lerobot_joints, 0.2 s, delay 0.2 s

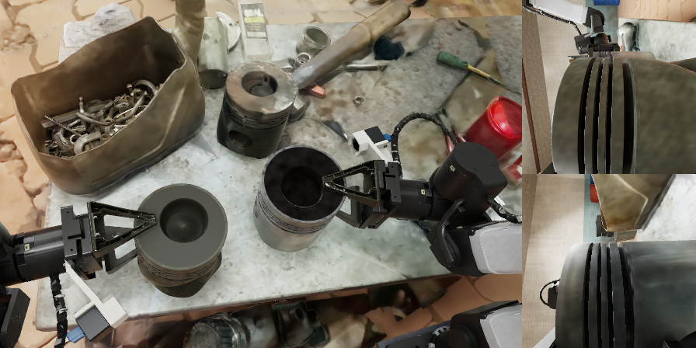R joints 1 83 12 60 -70 78, 250 -154 157, 32 94 -7, 0 -7 -100, 60. L joints -12 97 21 68 75 99, 246 95 156, 4 -100 -4, 1 4 -100, 59. Camera 62 63 634, 43 -24 -87, -26 -96 14
{"right_j1.pos": 0.6, "right_j2.pos": 82.8, "right_j3.pos": 11.7, "right_j4.pos": 60.1, "right_j5.pos": -69.9, "right_j6.pos": 78.4, "right_grip.pos": 64, "left_j1.pos": -12.4, "left_j2.pos": 97.0, "left_j3.pos": 21.3, "left_j4.pos": 67.6, "left_j5.pos": 75.0, "left_j6.pos": 98.6, "left_grip.pos": 63}

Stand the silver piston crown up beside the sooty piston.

{"right_j1.pos": 3.1, "right_j2.pos": 85.8, "right_j3.pos": 13.6, "right_j4.pos": 54.1, "right_j5.pos": -78.3, "right_j6.pos": 73.6, "right_grip.pos": 21, "left_j1.pos": -12.3, "left_j2.pos": 98.3, "left_j3.pos": 21.0, "left_j4.pos": 67.6, "left_j5.pos": 72.0, "left_j6.pos": 97.8, "left_grip.pos": 21}
